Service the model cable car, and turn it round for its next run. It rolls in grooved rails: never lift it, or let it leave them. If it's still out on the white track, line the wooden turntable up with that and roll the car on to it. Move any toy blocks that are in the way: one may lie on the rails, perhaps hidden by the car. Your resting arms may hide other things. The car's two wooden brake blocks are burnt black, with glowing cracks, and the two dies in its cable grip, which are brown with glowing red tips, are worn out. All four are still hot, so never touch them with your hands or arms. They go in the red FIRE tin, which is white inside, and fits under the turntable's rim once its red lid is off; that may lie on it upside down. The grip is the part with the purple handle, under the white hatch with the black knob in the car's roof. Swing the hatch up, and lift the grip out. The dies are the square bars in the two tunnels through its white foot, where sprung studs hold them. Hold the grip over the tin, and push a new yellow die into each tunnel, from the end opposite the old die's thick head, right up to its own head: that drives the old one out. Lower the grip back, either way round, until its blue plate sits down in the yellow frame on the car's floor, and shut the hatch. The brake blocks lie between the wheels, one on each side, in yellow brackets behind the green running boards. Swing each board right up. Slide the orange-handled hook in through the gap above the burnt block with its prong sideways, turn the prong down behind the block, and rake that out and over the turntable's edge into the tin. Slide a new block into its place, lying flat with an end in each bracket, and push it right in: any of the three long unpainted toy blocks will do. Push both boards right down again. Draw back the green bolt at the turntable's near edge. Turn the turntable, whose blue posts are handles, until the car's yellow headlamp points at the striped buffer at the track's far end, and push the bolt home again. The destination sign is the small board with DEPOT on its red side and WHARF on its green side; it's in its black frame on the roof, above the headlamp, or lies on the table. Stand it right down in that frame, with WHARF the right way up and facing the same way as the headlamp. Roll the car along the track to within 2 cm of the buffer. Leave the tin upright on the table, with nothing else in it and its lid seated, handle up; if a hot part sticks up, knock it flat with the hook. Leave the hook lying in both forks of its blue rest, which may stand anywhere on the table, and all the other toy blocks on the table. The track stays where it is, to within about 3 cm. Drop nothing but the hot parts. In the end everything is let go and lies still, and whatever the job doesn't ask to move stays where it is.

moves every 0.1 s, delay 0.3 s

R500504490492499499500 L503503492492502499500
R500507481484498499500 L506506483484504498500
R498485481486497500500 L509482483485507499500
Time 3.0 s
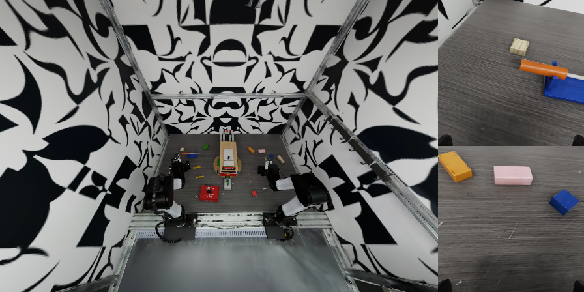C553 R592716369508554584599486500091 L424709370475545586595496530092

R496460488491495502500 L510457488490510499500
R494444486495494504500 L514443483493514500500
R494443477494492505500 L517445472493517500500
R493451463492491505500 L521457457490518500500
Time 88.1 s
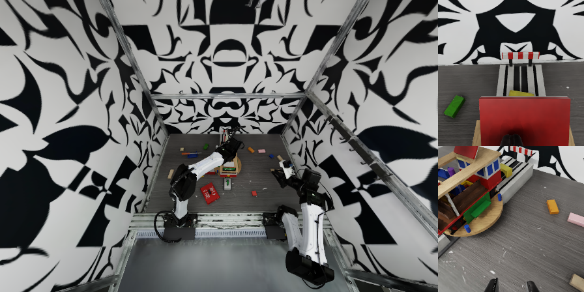C553 R580667334449546573582500557020 L513666388497543590600505501000

L509485504502504495500
L508487503502503496500
L505492502502502497500
L503497500
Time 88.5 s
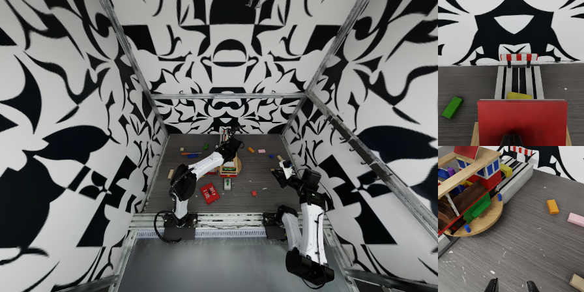C553 R580667334449546573582500557020 L514664389500542591600503499000

hold
hold
hold
hold
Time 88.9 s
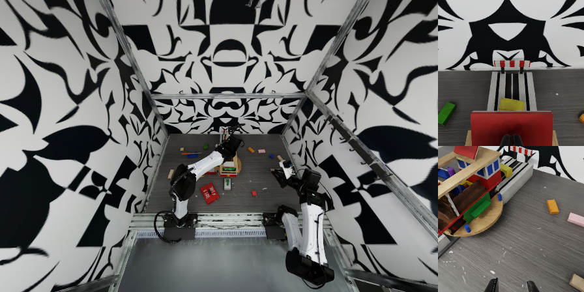C553 R580667334449546573582500557020 L515662390502541591600500498000

R503499507499506500505 L500499490
R506498514498513499505 L501497482
R497498518498513499500 L501496478
R490498520498512499500 L501492475500501500500
R485498521497512499500 L498485468500505499500
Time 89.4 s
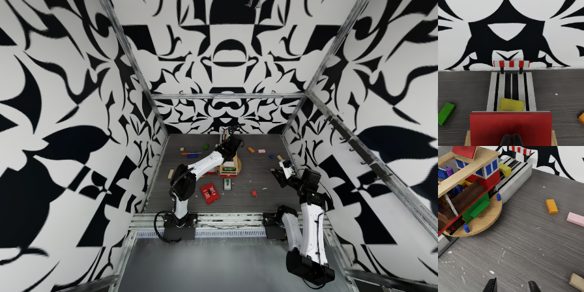C553 R580667334450546573583500556023 L515662389502541591600500497000

R484498524497514499500 L494483462500508499500
R480498526495515499500 L478489451499513500500
R476495528494515498500 L467494444498517501500
R467490531493515497500 L456502441497520502500
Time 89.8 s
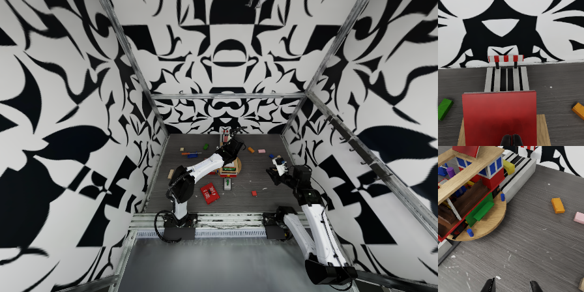C553 R572669337452551571583501556025 L517662383506541591600501493000

R460484533493514496500 L455503444498521501500
R456483533493514496500 L452509448497522501500
R457485532492514495500 L453515450496523502500
R460486530492514495500 L455518449496524502500
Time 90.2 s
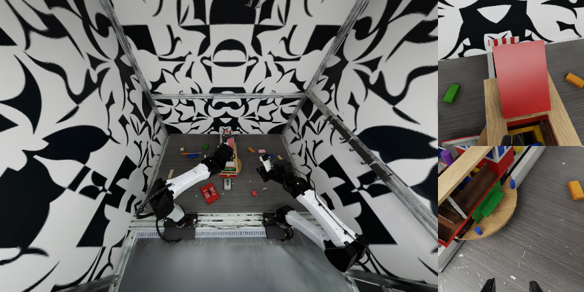C553 R559675342458566563585503553025 L505661365519545587597502478000

R460488528491513494500 L456522447495525502500
R458490527491512494500 L457523448495523502500
R456491527491510494500 L459522450495522502500
R459491525494508495500 L467521453495520502500
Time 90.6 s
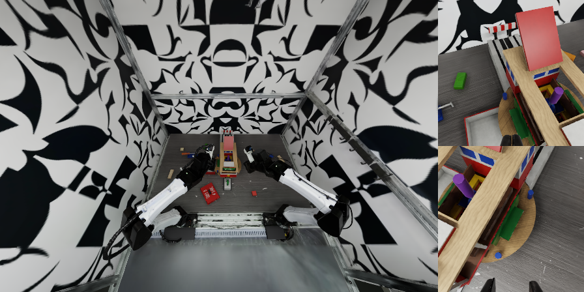C553 R541674352467576556588503548025 L486662351535544583592500461000

R464491523496507496500 L473522456495519501500
R475492516498506497500 L480522460495517501500
R482491513499505498500 L482521465495515500500
R494493506500504498500 L486518470495512499500
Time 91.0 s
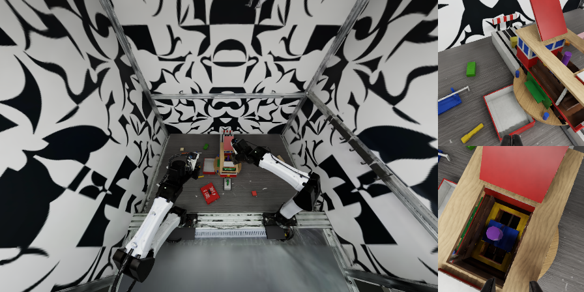C553 R523673362474582551590503542025 L466663340543542580588502452000

R500493503501503498500 L489514474496509498500
R504494501501503498500 L495510480496507497500
R503494501501503499500 L498506485497505497500
R502493501502503499500 L503503488498505497500
